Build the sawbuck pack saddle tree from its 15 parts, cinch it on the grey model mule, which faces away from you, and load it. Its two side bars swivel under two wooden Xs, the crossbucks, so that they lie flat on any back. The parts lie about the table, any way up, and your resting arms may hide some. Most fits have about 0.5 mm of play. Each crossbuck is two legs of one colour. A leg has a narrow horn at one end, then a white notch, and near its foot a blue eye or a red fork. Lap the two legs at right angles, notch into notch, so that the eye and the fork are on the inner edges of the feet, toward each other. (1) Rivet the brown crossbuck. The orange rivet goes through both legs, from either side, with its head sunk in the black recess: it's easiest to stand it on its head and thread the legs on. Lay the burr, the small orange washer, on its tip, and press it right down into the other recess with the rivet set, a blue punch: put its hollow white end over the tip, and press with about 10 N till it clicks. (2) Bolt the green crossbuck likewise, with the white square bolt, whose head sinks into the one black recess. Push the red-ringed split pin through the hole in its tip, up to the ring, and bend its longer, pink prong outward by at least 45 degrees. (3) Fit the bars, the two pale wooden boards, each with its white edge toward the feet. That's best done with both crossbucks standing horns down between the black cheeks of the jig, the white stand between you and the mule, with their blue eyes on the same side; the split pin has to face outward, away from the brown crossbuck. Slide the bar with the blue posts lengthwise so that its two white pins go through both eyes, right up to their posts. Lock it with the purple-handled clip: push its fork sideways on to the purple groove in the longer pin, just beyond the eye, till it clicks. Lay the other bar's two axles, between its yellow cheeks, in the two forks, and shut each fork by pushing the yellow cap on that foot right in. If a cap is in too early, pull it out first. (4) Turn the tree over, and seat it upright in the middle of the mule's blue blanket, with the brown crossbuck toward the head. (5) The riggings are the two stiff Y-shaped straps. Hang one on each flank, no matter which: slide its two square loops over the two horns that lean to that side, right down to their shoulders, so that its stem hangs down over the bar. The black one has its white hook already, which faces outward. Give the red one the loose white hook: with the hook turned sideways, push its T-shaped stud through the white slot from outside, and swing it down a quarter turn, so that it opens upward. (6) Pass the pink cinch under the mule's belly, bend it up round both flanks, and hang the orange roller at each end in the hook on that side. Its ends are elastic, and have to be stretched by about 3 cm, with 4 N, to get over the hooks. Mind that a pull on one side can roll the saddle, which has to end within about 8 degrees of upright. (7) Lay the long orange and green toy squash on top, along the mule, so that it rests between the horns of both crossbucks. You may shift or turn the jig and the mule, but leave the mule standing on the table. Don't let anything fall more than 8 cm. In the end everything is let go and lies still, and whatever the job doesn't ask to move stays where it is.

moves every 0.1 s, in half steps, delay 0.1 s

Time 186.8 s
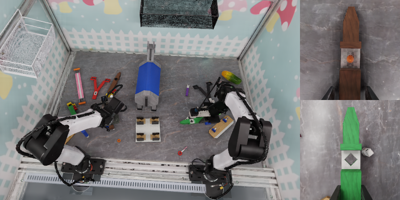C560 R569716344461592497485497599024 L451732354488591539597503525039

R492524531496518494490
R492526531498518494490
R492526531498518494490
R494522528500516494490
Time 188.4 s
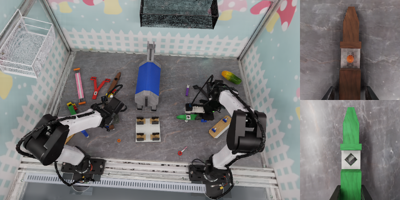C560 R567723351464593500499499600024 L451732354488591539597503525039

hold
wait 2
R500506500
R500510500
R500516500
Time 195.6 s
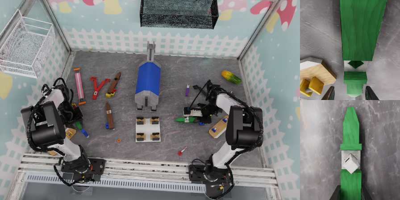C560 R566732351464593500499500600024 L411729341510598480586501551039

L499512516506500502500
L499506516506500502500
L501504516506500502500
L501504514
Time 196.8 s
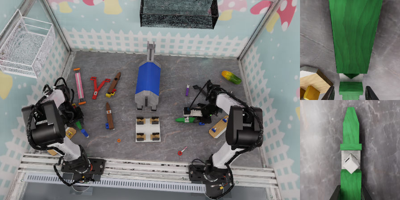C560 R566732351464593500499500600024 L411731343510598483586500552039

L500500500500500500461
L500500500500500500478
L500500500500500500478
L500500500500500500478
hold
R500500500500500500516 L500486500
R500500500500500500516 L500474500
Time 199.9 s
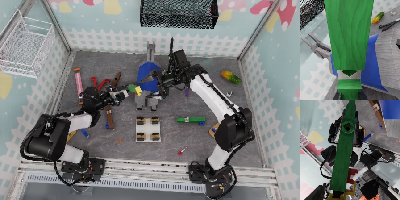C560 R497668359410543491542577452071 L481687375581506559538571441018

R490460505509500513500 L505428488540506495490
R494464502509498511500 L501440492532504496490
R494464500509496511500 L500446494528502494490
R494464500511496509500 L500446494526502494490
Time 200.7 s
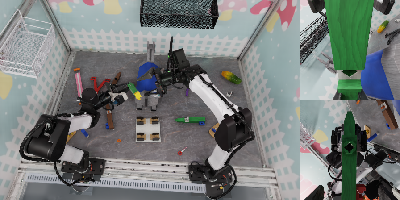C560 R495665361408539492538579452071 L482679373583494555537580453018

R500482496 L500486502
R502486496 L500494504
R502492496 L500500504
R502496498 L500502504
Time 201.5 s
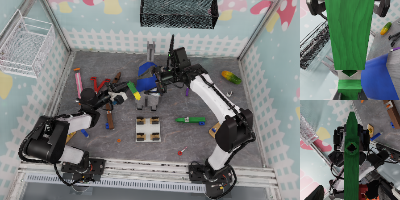C560 R495662360408537492537581455071 L482676372583491555537582456018

L500506502
L500506502
L500506502
L500506502
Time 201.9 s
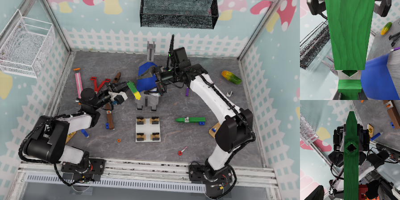C560 R495662360408537492537581455071 L482676372583491555537582456018

L500504500
hold
hold
hold
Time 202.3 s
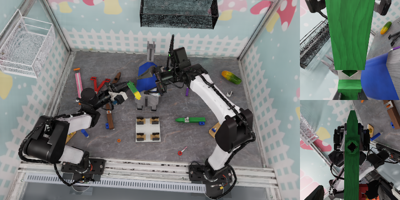C560 R495662360408537492537581455071 L482677373583492555537581456018

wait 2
R490506499496498500500
R480512497494494500500
R472516496494494500500
R468522498492494501500
R468530502490496499500
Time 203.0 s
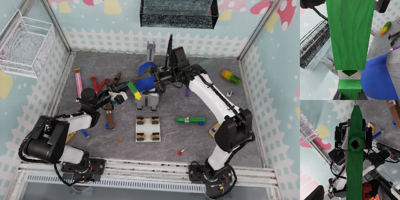C560 R493662359408537490537582456071 L482677373583492555537581456018

R470528508492498499500
R475524510494500500500
R477520510
R477520510
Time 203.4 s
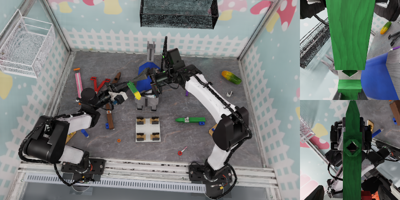C560 R490663358408537487538581456071 L482677373583492555537581456018

R476526508
R481528509494502496500
R487532511492502497500
R491534513492504495500
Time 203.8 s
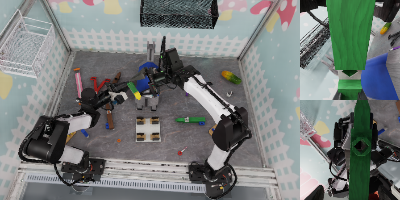C560 R488662358407535487537582457071 L482677373583492555537581456018

R491530513494504496500
R493528513494504496500
R493528513494504496500
R495530510494502494500
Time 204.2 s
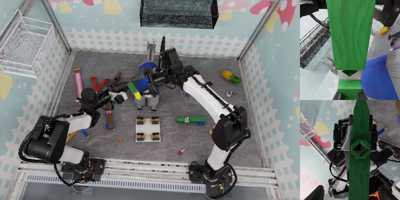C560 R487663358407535487537582456071 L482677373583492555537581455018

R496526506496502496500
R498516504
R500504500
R500496500
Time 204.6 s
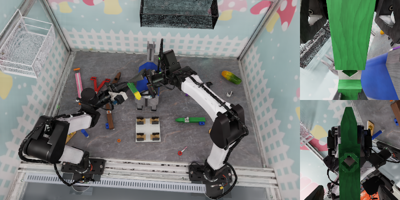C560 R486667359408537487538580453071 L482677373583492555537581455018

R500494500
R502496498
R502496498
R502496498
R502496498
R502496498
R502496498
R502496498
R502496498
R502496498
R502496498
R502496498
R502496500
R500494500
R500494500
R500494500502500500460
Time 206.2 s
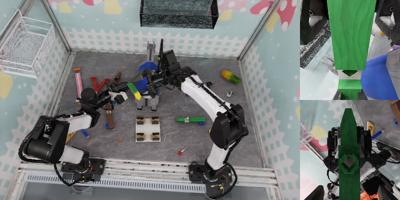C560 R486667359408537487538580453071 L482677373583492555537581455018

R500496500502500500460
R500494500502500500460
R500494500502500500467
R502496500500500500476
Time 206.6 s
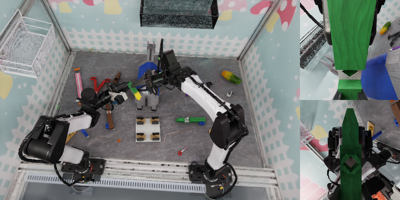C560 R486667359408537487538580453024 L482677372583492555537581455018

R502496500500500500477
R500496500500500500477
hold
hold
hold
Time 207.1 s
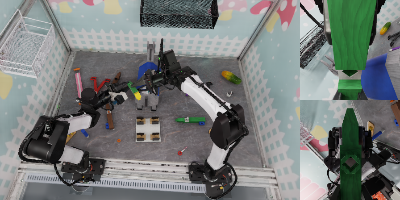C560 R486667359408537487538580453024 L482677372583492555537581455018

hold
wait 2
L500502502502500500520
L500502502502500500520
L492504497500500500517
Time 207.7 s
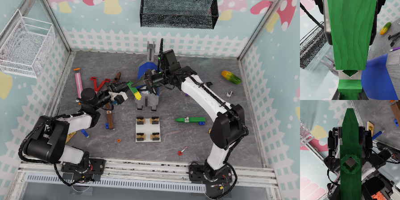C560 R486667359408537487539580454024 L482676372583492555538581456027

L483508489
L464514478
L446512470496500500500
L446516498480496497509
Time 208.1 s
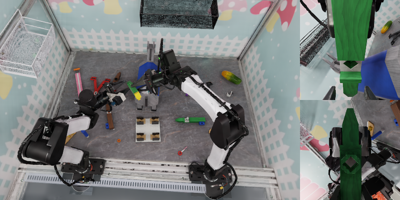C560 R486667359408537487539580453024 L478677371582492557539581456036

L456522529464494494509
R504498500502500498490 L472546584431482493506
R508494499504502498490 L479560628407472488500
R536482494517508485490 L478584648389460489500
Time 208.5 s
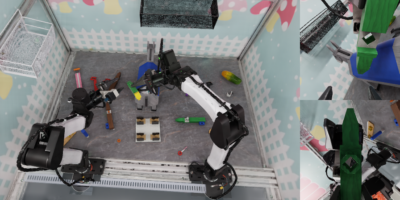C560 R486666359408537487539580453024 L471677377578498563544573448045

R561470486528514474490 L470614646375450490500
R601472475545518455490 L458638621369440495500
R632486471556520442490 L452648597368434499500
R650538470557518426490 L440648562370430507500
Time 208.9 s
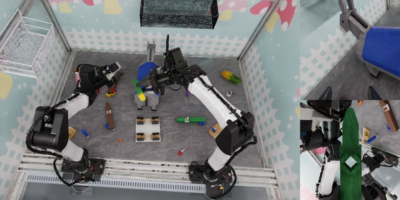C560 R495660356412548499545582464024 L467686402561529573562539432045

R656590471552514416490 L436648534371428513500
R659636473544510407490 L428640497377426522500
R663654477537506401490 L424634469382428528500
R659648481536500403490 L432630446402440529500
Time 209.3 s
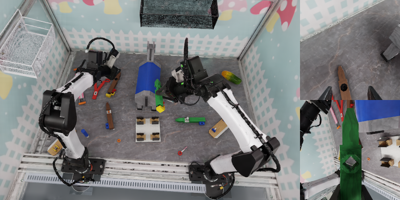C560 R516666349433571522569570482024 L459701415534569563584508446045

R655638484534496408490 L442622438420454525500
R642646490528492414490 L460604439443470518500
R630654497525492418490 L479580455463484513500
R615656504521490424490 L492546472478492505500
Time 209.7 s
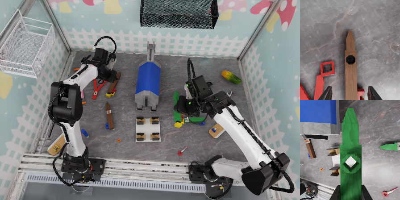C560 R538686343465588532592539493024 L451716410514590541593502464045

R605648507519490431490 L499530480486498503500
R583626512518492447490 L499526482488500503500
R565608516517494459490 L501526480488500503500
R541578519514496473490 L501526480486500503500
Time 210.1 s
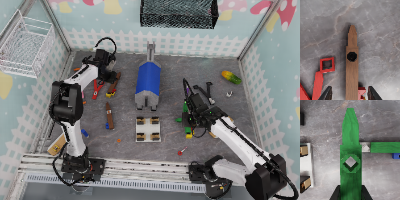C560 R552710339490593534599511500024 L451717410512591540594502466045

R526556522513500483490 L501526480488500503500
R517530521509502487490 L501526482488500501500
R515522515505502490490 L501520486490500501500
R517520507501504490490 L499514490494500500500
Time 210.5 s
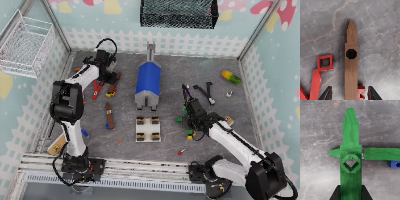C560 R554716341494592540600506503024 L451719408512592537594502466045

R518524503499504488490 L500506494
R520524499497504488490
R520526497497504488490
R518522497495502490490
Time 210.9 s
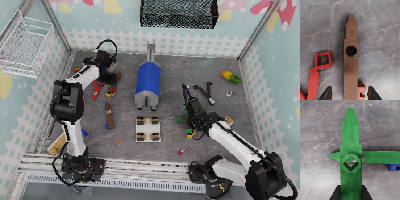C560 R554716342495591541600504503024 L450720407511593535594501467045

R512514497498502494490
R506504502
hold
hold
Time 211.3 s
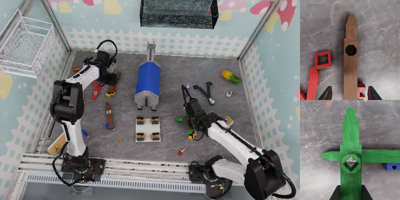C560 R556718342498592540600501502024 L450721407511593535594501467045

hold
L500496502
L500496502
L500496502
L500496502
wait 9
L505510508
L507524514
L507536514
L507548512
L504556506
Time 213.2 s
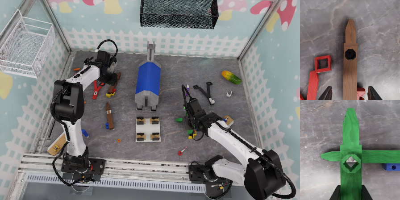C560 R556718342498592540600501502024 L451721409512592537594501466045

L502552504
L502542504
L502538504
L502538504
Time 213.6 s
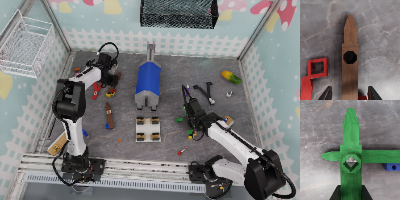C560 R556718342498592540600501502024 L451726409512592536594501466045

L502542500
L502542498
L502534498
L502528500
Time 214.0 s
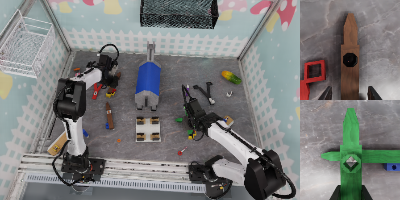C560 R556718342498592540600501502024 L452728409512592537594501466045

L502524500
L500524498
L500524498
L500524498
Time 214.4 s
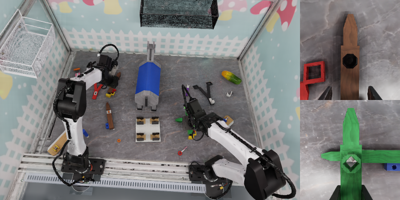C560 R556718342498592540600501502024 L452729410512592537594501466045

L500522496
L500512498
hold
hold
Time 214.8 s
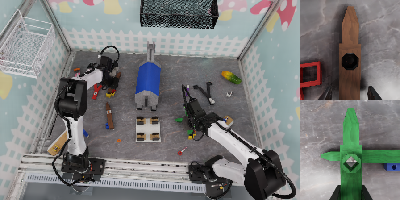C560 R556718342498592540600501502024 L452732409512593535594501466045

hold
hold
L500500500500502500460
L500500500500502500460
L500500500500502500475
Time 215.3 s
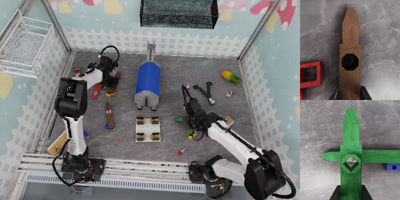C560 R556718342498592540600501502024 L452732409512593535594501466025

L500500500500502502478
L500500500500500502478
L500500500500500502478
R502512498
R502520498498502498490
R502522500
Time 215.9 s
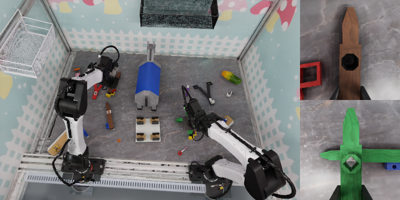C560 R556720341499592539600501502024 L452732409511593535594501466024

R499514508
R497512512
R497514512
R497516512
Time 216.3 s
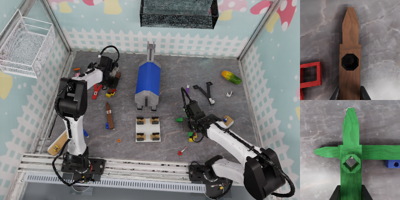C560 R557723340500593537600500502024 L452732409511593535594501466024

R497518512
R498516506
R500514502
R502514496
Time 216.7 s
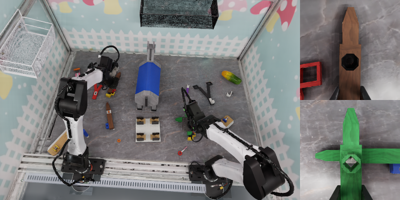C560 R556723342498591541600501502024 L452732409511593535594501466024

R502512496
R502512494
R502514494494500498490
R502512494494500498490
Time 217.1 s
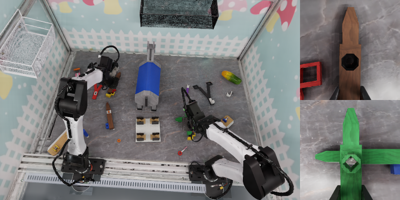C560 R556723343498591541600501501024 L452732409511593535594501466024

R501512490494500498490
R503510488494500498490
R503508488494500498490
R503508488494500498490
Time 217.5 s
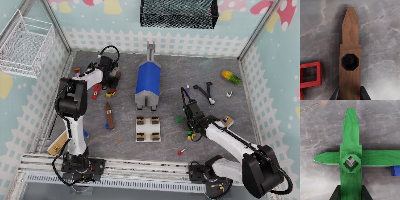C560 R556724343499591542600501501024 L452732409511593535594501466024

R503508488494500498490
R503508488494500498490
R503508488494500498490
R503508488494500498490
R503506490
R503506492
R503506492
R501512492
R501518492
R501518492
R503520490
R501524488
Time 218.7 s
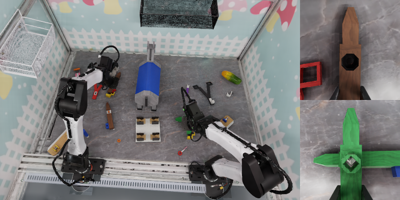C560 R556724344499590543600501500024 L452732409511593535594501466024

R501526488494498500490
R498520500
R500500500
R500500500500500500490
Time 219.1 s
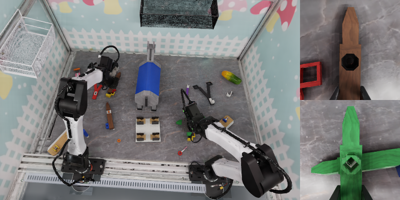C560 R557726342500591541600500500024 L452732409511593535594501466023

R500498500
R498498502
R498496500
R500494500
R500494500
R500492500
R500492500
R500486500
R500478500
R500464502
R500450504
R499446510
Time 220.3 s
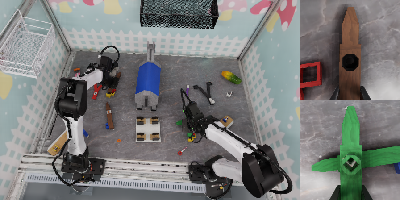C560 R557726340500593537600500501024 L452732409511593535594501466023

R495444518510500501490
R490446533518500505490
R487448543522502507490
R483448549527502508490
